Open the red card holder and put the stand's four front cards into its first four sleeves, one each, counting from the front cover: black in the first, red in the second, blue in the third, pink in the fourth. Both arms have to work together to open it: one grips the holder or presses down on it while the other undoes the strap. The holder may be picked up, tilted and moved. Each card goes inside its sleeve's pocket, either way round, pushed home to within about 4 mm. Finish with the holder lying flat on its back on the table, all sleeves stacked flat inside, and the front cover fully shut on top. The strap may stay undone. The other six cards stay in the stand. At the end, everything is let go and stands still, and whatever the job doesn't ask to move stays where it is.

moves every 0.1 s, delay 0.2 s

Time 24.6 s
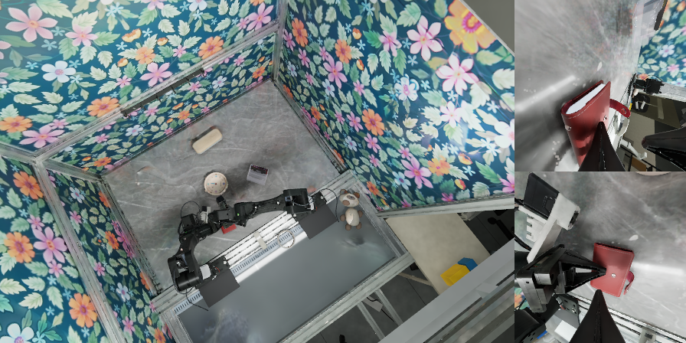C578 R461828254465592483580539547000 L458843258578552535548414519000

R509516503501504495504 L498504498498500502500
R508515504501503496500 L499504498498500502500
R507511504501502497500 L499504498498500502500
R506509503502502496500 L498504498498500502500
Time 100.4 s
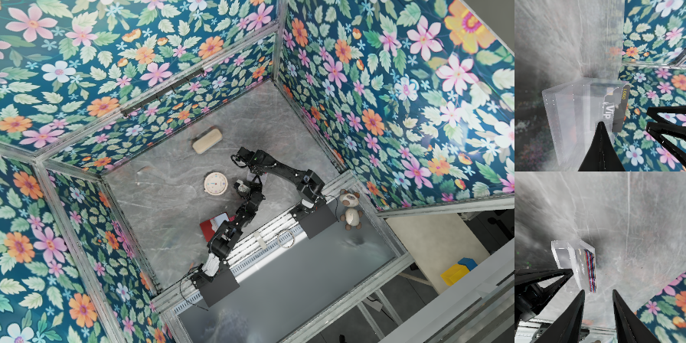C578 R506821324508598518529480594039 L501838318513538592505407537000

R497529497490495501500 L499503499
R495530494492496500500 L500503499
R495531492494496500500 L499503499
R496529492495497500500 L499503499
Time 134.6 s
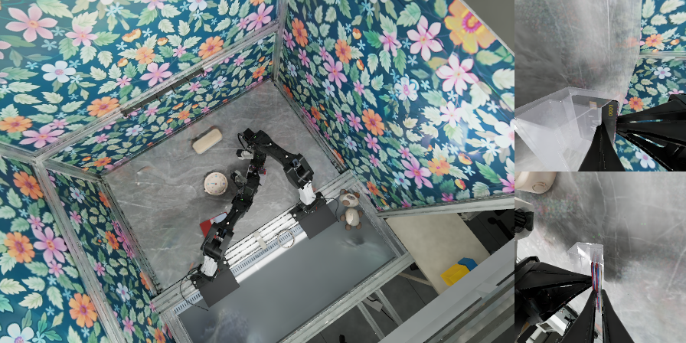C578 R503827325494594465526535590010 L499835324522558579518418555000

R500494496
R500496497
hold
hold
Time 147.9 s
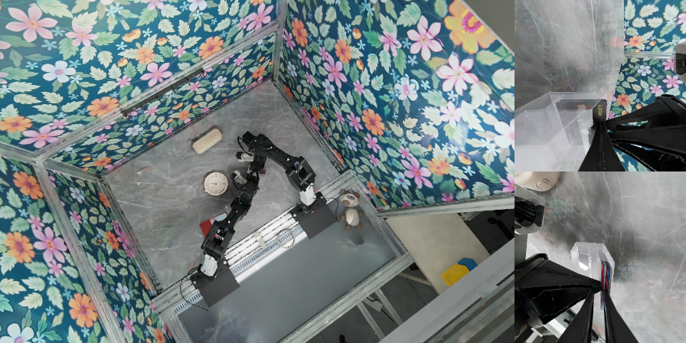C578 R503827322493595468524533591015 L499832325525543587512410541000

R503486510 L496503488
R503488510 L495504486
R502490510 L495505485497500502500
R501493510506501500506 L493504479496500502500
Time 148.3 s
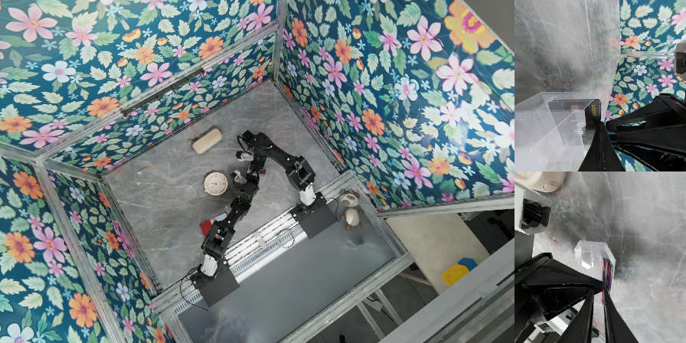C578 R503825322494594466524534591015 L499830326526540588511408538000

R500494511510501499506 L492502474496500502500
R501495512512501498500 L491502474495499503500
R502495513514501498506 L491501476495499503500
R502493516516502499506 L491501479496499502500
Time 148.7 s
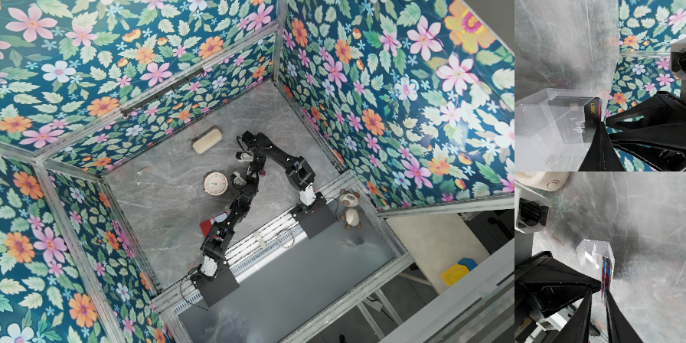C578 R503825321495594465524535591020 L498830323526539588511408537000

R502492517516503499500 L491499480496499502500
R502491518516503499500 L491497480497498502500
R502492519515503499500 L492498482497498502500
R502493518518503499506 L492499484497498502500
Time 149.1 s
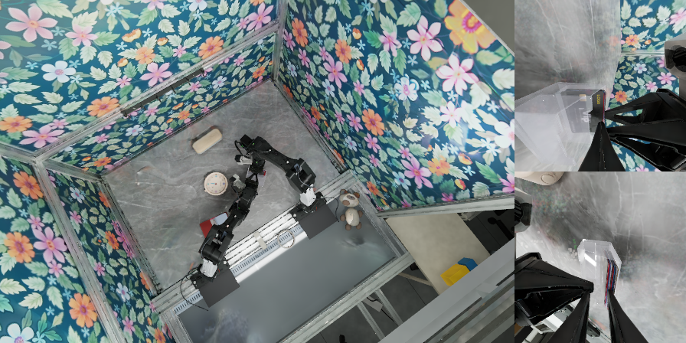C578 R503826319497596471524529593026 L498830319527540588511408539000

R501493517521503498506 L492500487497498501500
R500492517519502499500 L492500489497498501500
R500490517515503500500 L492498491498498501500
R500490517510503501500 L492497491498498501500
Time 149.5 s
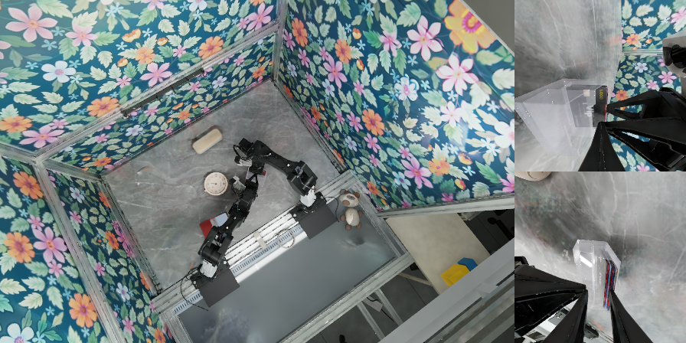C578 R503827318500598481524519595031 L498830317527541587512409539000

R501491517509503502500 L492497491498498501500
R501490517508503502500 L493499492498498501500
R501490517508503502500 L494507493496498502500
R500489516508502502500 L496516494495499502500
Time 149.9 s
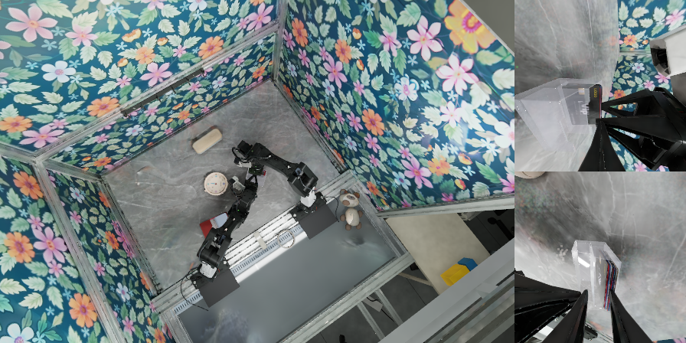C578 R503827318501599484524515596031 L497826317526539588511408537000

R499490513506502502500 L497517495495500502500
R499493510504501501500 L499513496496500502500
R498496507 L500510498497500501500
R498497504 L500507499
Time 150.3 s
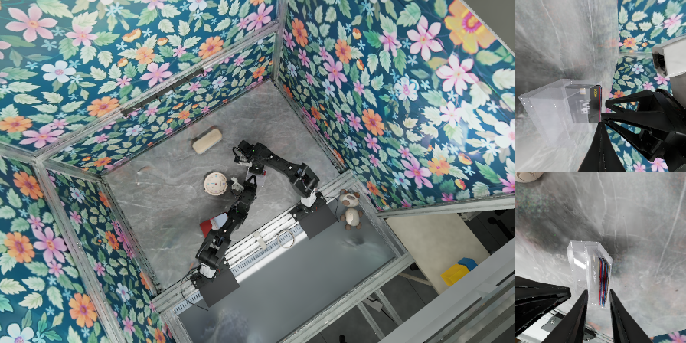C578 R503826320500599490525510596031 L496827316525540588511409539000

R498499501 L501505500
L501505500
L501504500
L501504500
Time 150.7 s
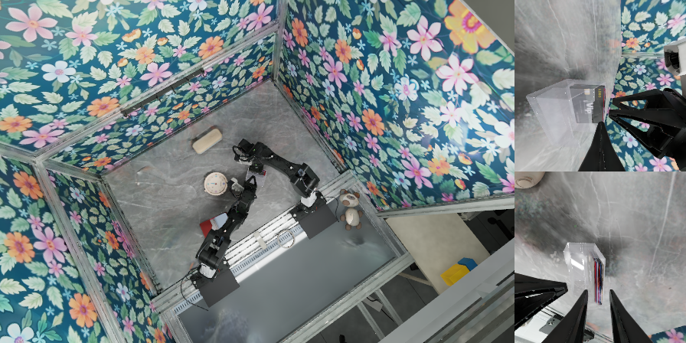C578 R502825322500600492525508596031 L495828315525542587511409540000

L501503500
R501502499 L501502501
hold
hold
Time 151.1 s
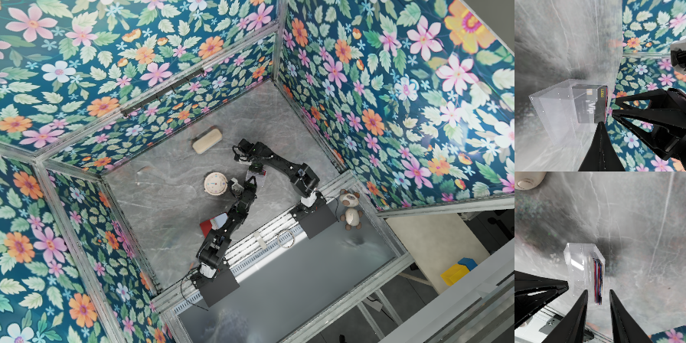C578 R502825322499600492525508596031 L496829315525543587512410541000

L501498501
L501497501
L501497501
L501497501
L500497501
R500507498 L500497501
R500512498 L500497501
R500518498 L500497501
R500523498 L500497501
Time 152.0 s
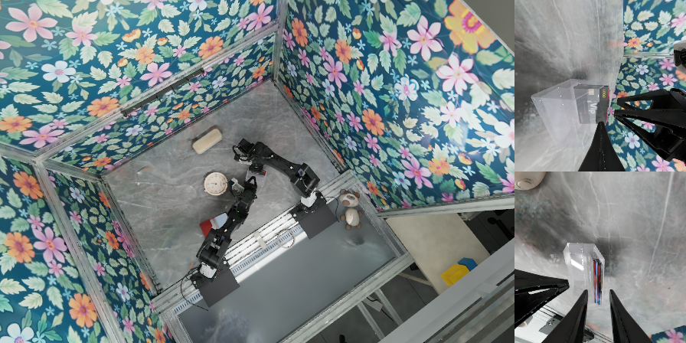C578 R502825322499600492525508596031 L496830315524543587512410541000

R500523497 L501497501
R498521497 L500497501
R498515498 L500498501
R498514498 L500498501
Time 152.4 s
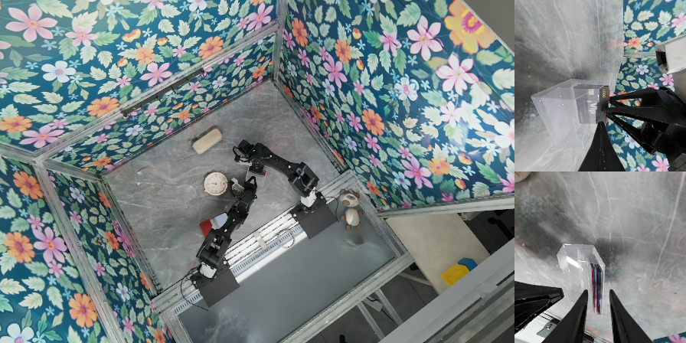C578 R503829322500600491526508596031 L496830315524543587512410541000

R499514497 L500497501
R499515496 L500498501
R500515497 L500498501
R500514498 L500498501
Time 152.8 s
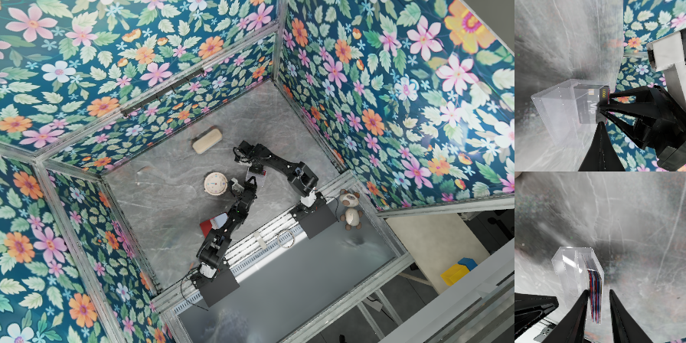C578 R502832322499600492525508596031 L496830315524543587512410541000

R500511499 L501498501
R501509499 L501498501
R501508500 L501498501
R501507500
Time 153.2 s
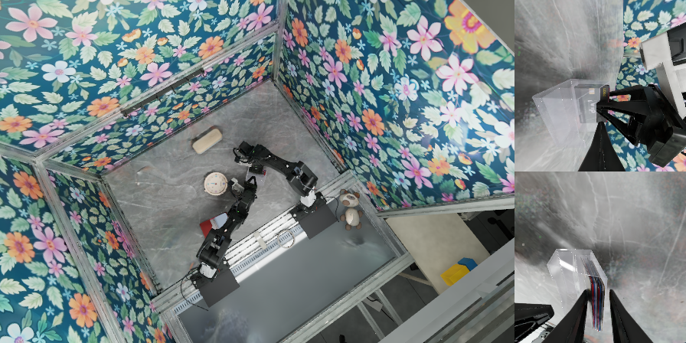C578 R502834322499600492525508596031 L496830315525543587512410541000

R501507500
R501506500
R501506499
R501506499
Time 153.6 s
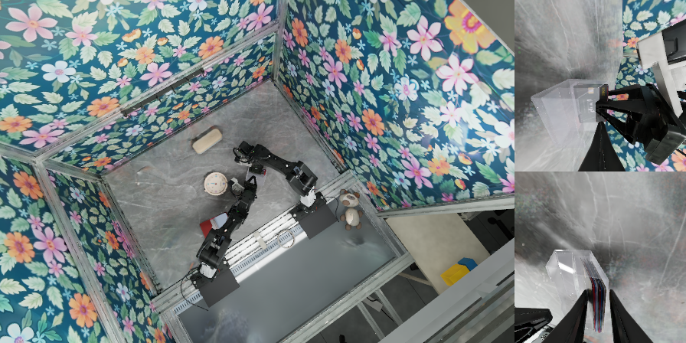C578 R502834322500600492526508596031 L496829315525543587512410541000

R501505499
R501505498
R501503499
hold
